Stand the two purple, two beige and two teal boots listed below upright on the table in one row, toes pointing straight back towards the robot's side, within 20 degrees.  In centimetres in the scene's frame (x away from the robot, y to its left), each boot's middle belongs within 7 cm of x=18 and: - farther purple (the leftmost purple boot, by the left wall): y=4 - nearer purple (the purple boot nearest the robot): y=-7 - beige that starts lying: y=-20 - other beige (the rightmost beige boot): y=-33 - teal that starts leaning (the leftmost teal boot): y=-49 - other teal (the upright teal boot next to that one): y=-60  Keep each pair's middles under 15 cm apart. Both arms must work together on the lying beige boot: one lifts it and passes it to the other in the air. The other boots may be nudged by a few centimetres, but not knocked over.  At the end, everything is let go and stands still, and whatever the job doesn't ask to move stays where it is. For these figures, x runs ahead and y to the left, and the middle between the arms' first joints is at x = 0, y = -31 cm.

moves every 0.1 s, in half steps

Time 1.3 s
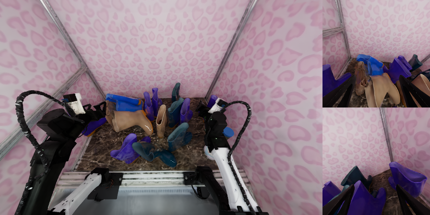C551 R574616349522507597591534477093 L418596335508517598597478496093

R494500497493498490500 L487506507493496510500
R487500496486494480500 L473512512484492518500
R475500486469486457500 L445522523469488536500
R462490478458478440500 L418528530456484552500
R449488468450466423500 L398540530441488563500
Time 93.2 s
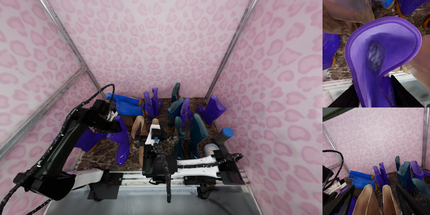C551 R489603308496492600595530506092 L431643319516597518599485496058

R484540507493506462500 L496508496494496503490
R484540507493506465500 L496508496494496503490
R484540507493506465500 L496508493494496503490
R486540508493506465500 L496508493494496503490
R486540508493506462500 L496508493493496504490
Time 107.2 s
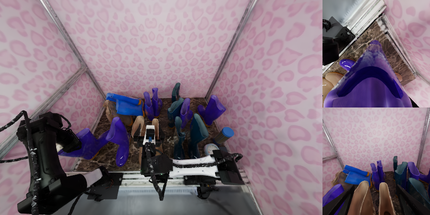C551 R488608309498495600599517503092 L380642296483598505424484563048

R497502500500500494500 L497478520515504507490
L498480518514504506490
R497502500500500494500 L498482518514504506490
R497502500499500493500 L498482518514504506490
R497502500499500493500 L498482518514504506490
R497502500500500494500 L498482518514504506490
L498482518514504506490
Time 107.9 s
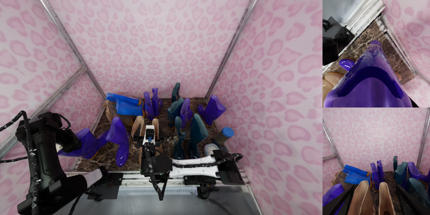C551 R488608309498495600599516503092 L380641297482598507424482563048

L497484517511504506490
R497502500500500494500 L497488514510502504490
R497502500500500492500 L497494511
R497502500500500492500 L499498507
R497502500500500494500 L500498506
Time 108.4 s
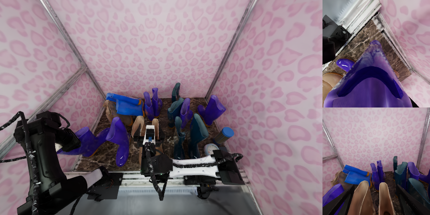C551 R488608309498495600599516503092 L380639298480597511426478563048

R496502499500500494500 L500500506
R497502500 L496498510500510500490
R497502500 L490496513497522503490
R494504500 L480490520493544504490
R494504500500500494500 L473490527487562507490
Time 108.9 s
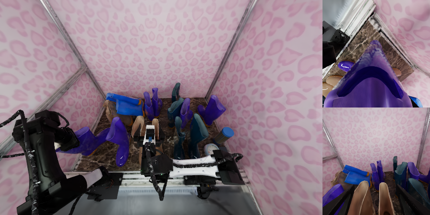C551 R488608309498495600599516503092 L379638299479597512435477572048

R494504500 L471490531486580508490
R494504500 L474492531483588508490
R494504500500500494500 L478490532484594510490
R494504500500500494500 L485490537486598511490
R494504500500500494500 L494490537487600513490
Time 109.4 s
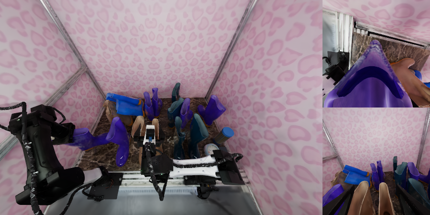C551 R488608309498495600599516503092 L375635305479597515483482597048

R494504500 L500490537487600513490
R494504500 L508488537489600514490
R494504500 L515488538490600515490
R494504500 L528490534490600515490
R494504500 L535490533491600517490
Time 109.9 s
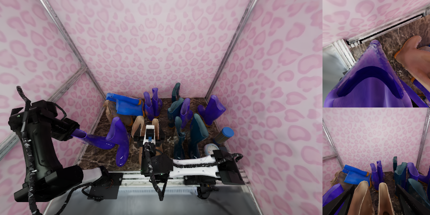C551 R488608309498495600599515503092 L377631311480596521542489590048

R494504500 L544490530493600518490
R496504499 L551488526494598517490
R497502500 L558486519498598518490
L565482512501598518490
L571486506503598517490
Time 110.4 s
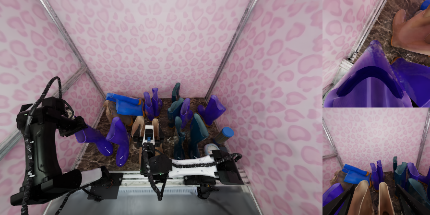C551 R487609309498495600599514503092 L388629315486594530587498548048

L573496506500596514490
L568526512487592510490
L562556515476588504490
L542580520465566498490
L524592527458546494490
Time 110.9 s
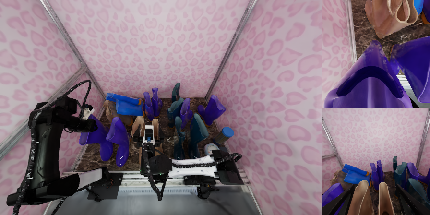C551 R487609309498495600599514503092 L400633318497596527600504498048

L511584528460528494490
L504572524466518494490
L504554516476510496490
L503544509479506496490
L504534499482504496490
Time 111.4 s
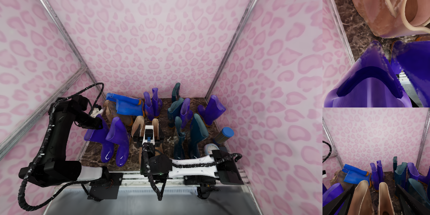C551 R487609309498495600599514503092 L400642324501599514599501488048

L504528490484502496490
L504522484484502496490
L506520483486502497490
L506520483486502497490
L506520483486502497490
L504520482486502497490
L504520482486500497490
L504520482484500496490
L504520482484500496490
L504520482486500497490
L504520482486500497490
L504520482484500496490
L504520482484500496490
L504520482484500496490
L504520482486500497490
L504520482486500497490
L504520482486500497490
L504518482486500497490
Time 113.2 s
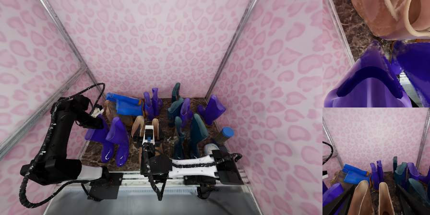C551 R487609309498495600599514503092 L400643324501599513599501487048

L504518482487500496490
L504516484489500497490
L503512486489500497490
L503510486490500496490
L504510487492500497490
L503508489492500497490
L504508487492502497490
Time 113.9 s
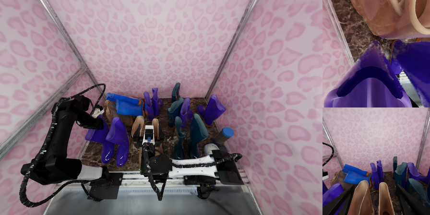C551 R487608309498495600599514503092 L400644324501599511599500487048

L504508487492500497540
L503508489492500497540
L503508489492500497540
L503508489492500497509
L503486489501500499500
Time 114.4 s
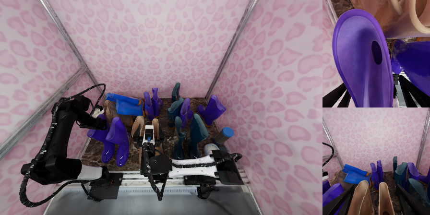C551 R487608309498495600599514503092 L400644324501599511599500487093

L504464487513500499500
L504414487535500502500
L506372486555502505500
L506350480562502506500
L503354477561500508500
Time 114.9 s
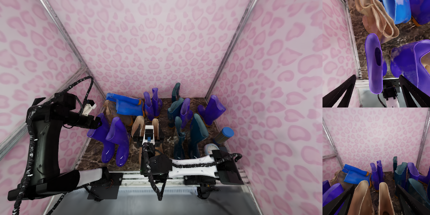C551 R487608309498495600599514503092 L402623322498591541599508487093

L502398479542498506500
L499434484528498503500
L497474494511498500500
L496492501
L497502503
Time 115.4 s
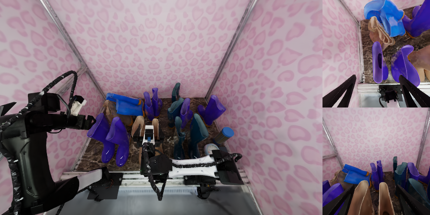C551 R487608309498495600599514503092 L402611319495583556599513489093

L497504503
L496502504
L496502504
L496502504
L497502506
L497502506
L497502506
L497502506
L497502506
L497502506
L497502506
L497502506
L499502504
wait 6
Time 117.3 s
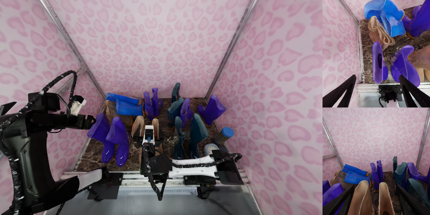C551 R487608309498495600599514503092 L402611319495583556599512490093

hold
hold
hold
hold
hold
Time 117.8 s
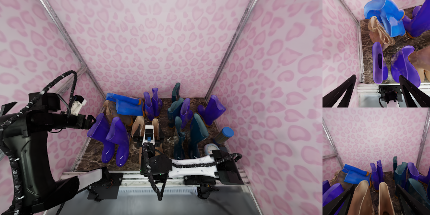C551 R487608309498495600599514503092 L402611319495583555599512490093

hold
hold
hold
hold
hold
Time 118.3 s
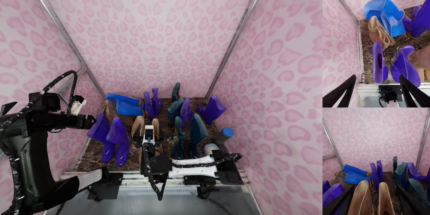C551 R487608309498495600599514503092 L402611319495583555599512490093

done
